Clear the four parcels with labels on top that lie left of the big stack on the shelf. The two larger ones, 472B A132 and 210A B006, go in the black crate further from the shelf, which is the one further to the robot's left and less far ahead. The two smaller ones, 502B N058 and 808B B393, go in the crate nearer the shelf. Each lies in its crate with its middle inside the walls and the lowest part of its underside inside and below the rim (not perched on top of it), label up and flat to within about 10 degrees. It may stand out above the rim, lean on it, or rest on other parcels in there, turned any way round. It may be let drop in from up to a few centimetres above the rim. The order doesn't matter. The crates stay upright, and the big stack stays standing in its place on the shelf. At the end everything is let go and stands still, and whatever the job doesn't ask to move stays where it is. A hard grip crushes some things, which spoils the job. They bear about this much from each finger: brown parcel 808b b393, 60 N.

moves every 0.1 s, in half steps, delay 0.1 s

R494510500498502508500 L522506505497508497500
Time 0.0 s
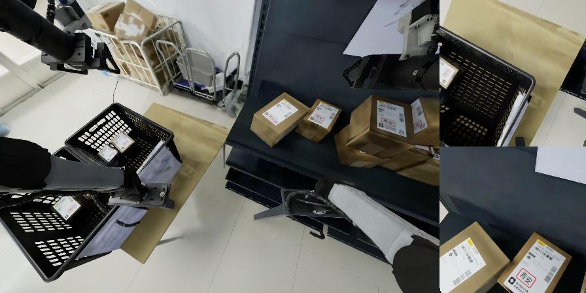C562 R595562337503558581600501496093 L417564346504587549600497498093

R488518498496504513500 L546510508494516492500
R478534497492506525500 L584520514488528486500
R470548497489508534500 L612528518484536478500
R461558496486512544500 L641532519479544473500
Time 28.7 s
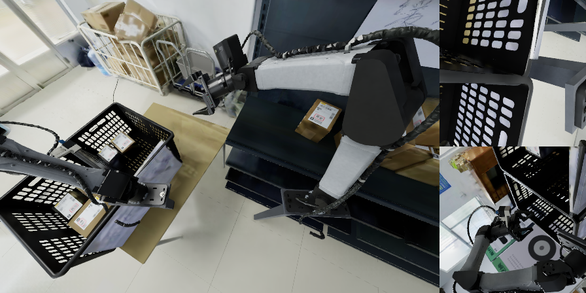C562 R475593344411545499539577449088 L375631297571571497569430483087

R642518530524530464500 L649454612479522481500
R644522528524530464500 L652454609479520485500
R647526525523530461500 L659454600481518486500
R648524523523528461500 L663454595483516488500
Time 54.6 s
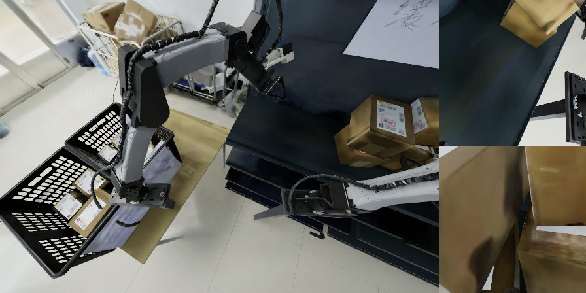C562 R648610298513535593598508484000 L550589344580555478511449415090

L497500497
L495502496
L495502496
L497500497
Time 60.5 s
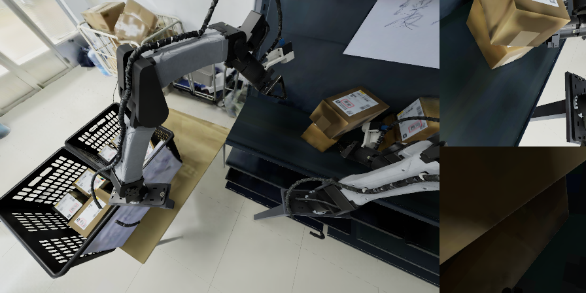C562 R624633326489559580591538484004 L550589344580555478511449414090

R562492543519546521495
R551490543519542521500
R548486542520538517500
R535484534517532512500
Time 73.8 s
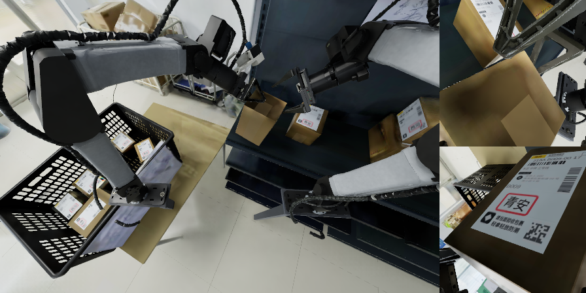C562 R547592340424564512542562433089 L531586338585552491527443422090

R475490532521486527500 L531538480497516491500
R475494532519488527500 L530534478497516491500
R475494532519488527500 L527528481499514489500
R476494530519488527500 L524526482499514489500
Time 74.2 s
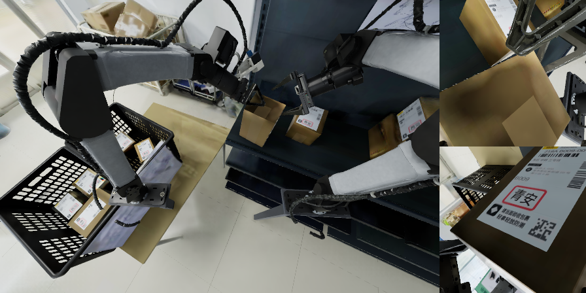C562 R549596342423563512542563435089 L532593341584553491528443423090

R484488512516490522500 L509528490500510492500
R491486489510492516500 L497534501501506498500
R498498485503494509500 L487528508502500501500
R509508486499496502500 L476526522503494505500
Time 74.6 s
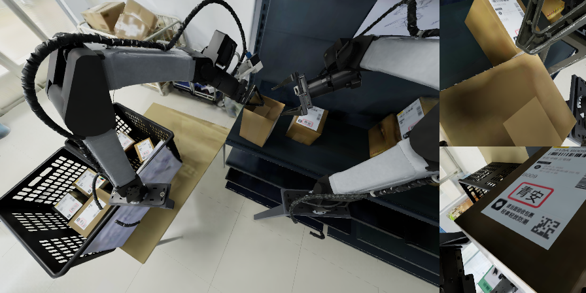C562 R548597342420559512540566437089 L532595342585552492528443422090

R516496484 L469516524503496505500
R521486479 L463504530505496504500
R513486479 L470504522
R503486484501494503500 L482500511
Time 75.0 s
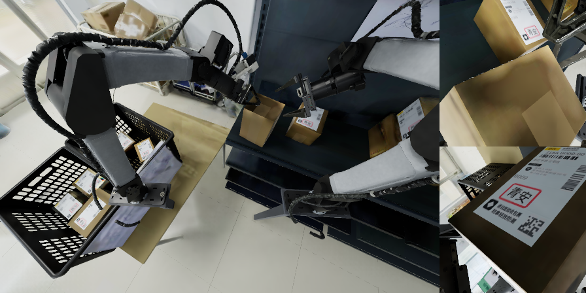C562 R552598341421560513539566436089 L529596345584554494531444423090

R495484490503494503500 L493496502
R495484494506494502500 L496494501
R495484494506494502500 L495494503
R495484496503496503500 L497494503
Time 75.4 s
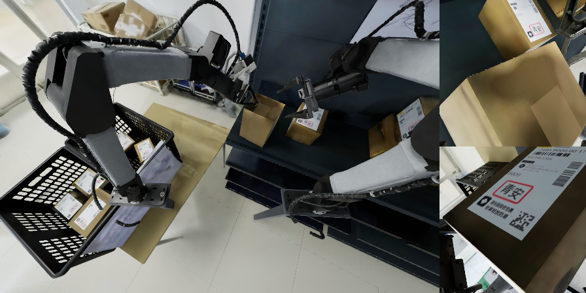C562 R552598340421560511540566436089 L528597346584555494531444423090

R494486498 L497494503
R496488501 L497494503
R497490501 L497494501
R497492501 L497494501
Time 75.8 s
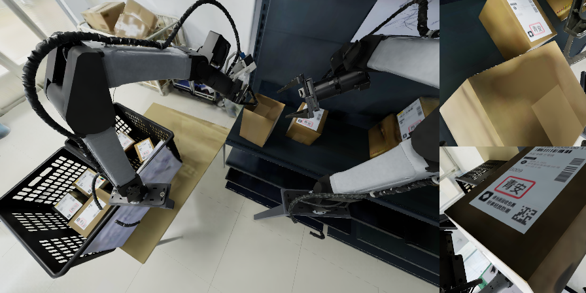C562 R552597340421560511541566437089 L528597346584555494531445422090

R497496501 L498494499
L498494499
L501494498
L501494498
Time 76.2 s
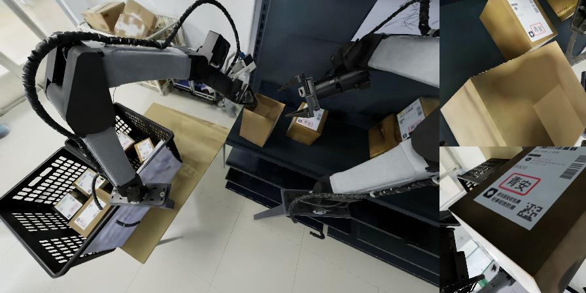C562 R552596340420559511540567437089 L528597346584555495531445422090

L501494498
L501496498
hold
hold
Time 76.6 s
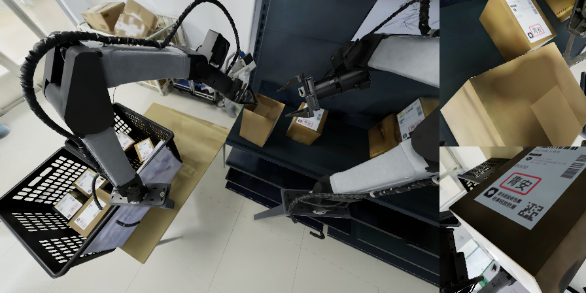C562 R552596340420559511540567437089 L528596346584554495530446422090

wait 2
R494506494495500503500 L502506492486492510500
R485510489490500505500 L505512485477484520500
R477514480482502509500 L507520477463474532495
R467520473476502511500 L509532471455466544495
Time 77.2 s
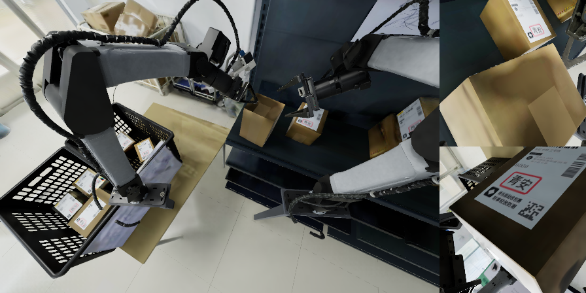C562 R551596339419557510539566436089 L528594345582557495536442427088

R462522475471502512500 L509552465448462551500
R458520481472502514500 L507572464447458557500
R463518497481500515500 L509588463454470546500
R466520508487500515500 L516584461465484531500
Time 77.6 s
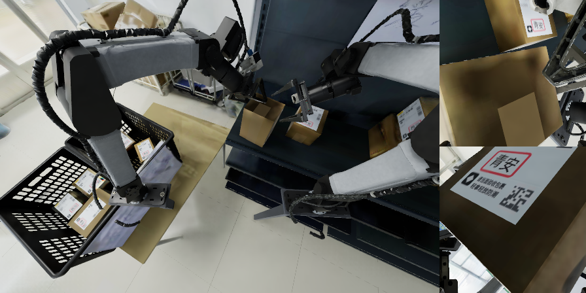C562 R545598336415553505535562430089 L532594339572569493555437445086

R473510519496500513500 L525556462475496513500
R471500525504498514500 L538532453479506502500
R471478525513496512500 L535498450485512495500
R469460524520496510500 L529466448487516489500
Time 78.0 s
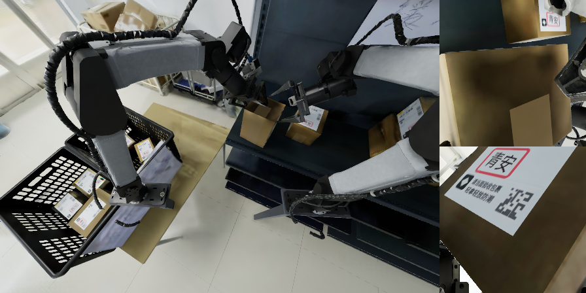C562 R544599336415552504533559427089 L532596339569572494560437451086

R468456521520496510500 L527462448487518489500
R469450518517496512500 L526460450487518488500
R455432522521496513500 L511446451486518485500
R442418526523496514500 L497434451486516485500
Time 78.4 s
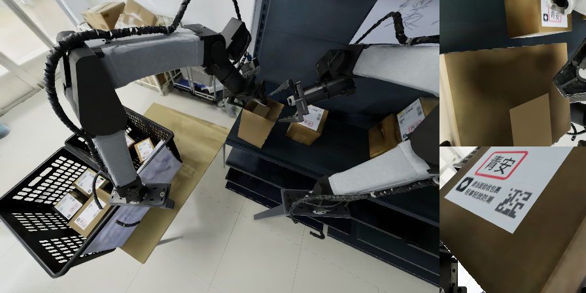C562 R542597335415553503534559426089 L530594338567574492563438453086

R413400525522492515500 L462432446480512490500
R394392523522490517500 L436430442478510491500
R369410530513486519500 L414432448478506491500
R354432538507486519500 L402442452476504490500
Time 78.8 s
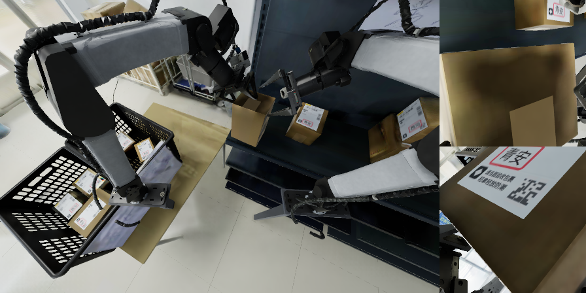C562 R529586335414551500536562431089 L517585338565575493567438458086

R343446545507486519500 L393460460478502491500
R340456550509488519500 L393472466478500491500
R338458550512488523500 L391482466480498492500
R338458548516490524500 L393486468482496490500
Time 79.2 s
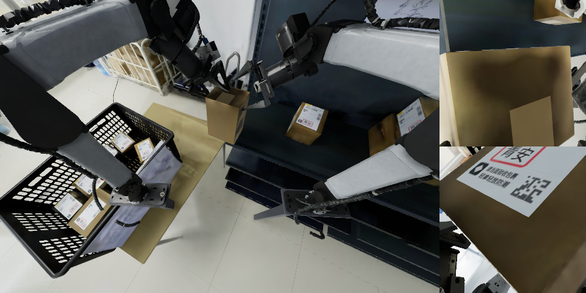C562 R506582336412546489540561432089 L494580339564577497572438469086

R335460545519490525500 L391492466484494491500
R332462542521490526500 L390498463484492491500
R331464537523492526500 L391506460484492491500
R330466533525494529500 L392512458484492491500
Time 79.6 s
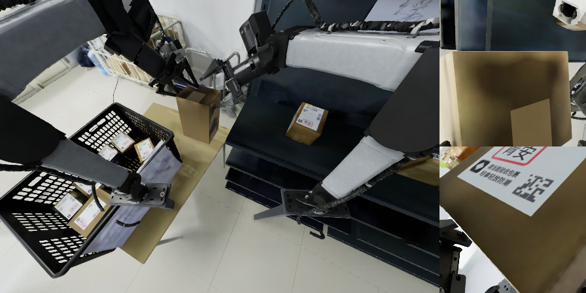C562 R483582337410540481542563435089 L470579340562578506577440479086

R330468526525496529500 L394516452485492489500
R330470522526498531500 L397520449485492489500
R331472516525500533500 L400522444485492489500
R333474512527502536500 L403524440485492489500
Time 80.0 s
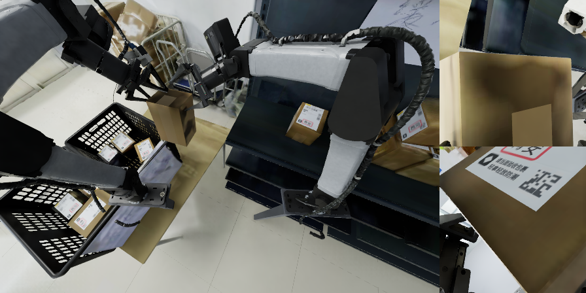C562 R460584336409534476542567439089 L447582339558580515581443489086

R334474507526504537500 L407534437483492488500
R334472502527504540500 L408542433481494488500
R337472493527506542500 L411548430485496489500
R340470490528508544500 L413548429487498489500
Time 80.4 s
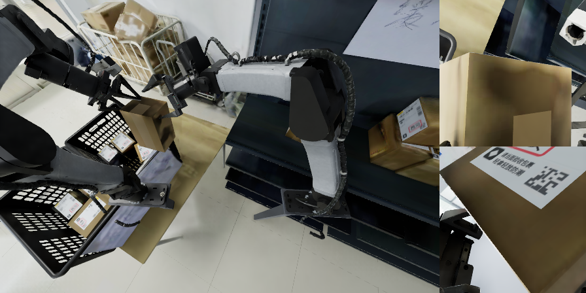C562 R437589332408527472539572443089 L424587335553581524584446498086

R346472483527512546500 L416552427487500488500
R349472480527514548500 L416552426486502485500
R355474473524518550500 L416554426488504486500
R362478467524520551500 L416552426489506488500
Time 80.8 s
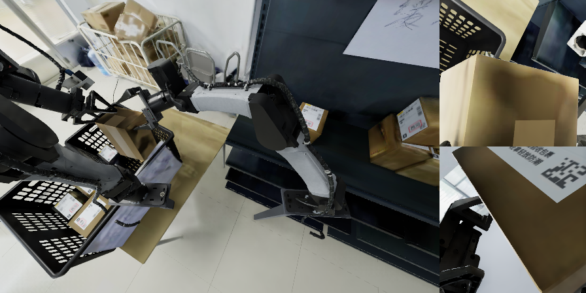C562 R416594325406518470531580448089 L402595329546583532587450503086

R375480463524526551500 L425550424493510489500
R386482462522530551500 L431546426496512492500
R405478468522534551500 L449540429499514491500
R422476474520534548500 L463536436499516491500
